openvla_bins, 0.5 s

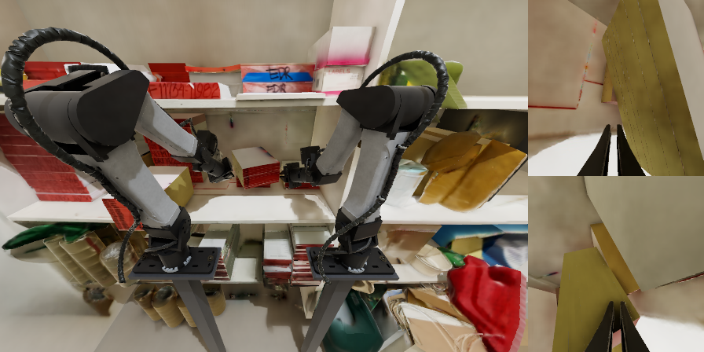R 77 -3 691, -54 0 84, 13 99 8, 10. L -143 0 664, 36 28 89, 86 -48 -20, 10. Camera 413, 0 -87 -49

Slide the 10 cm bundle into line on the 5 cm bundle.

129 128 128 127 128 127 28 127 120 129 135 127 128 28
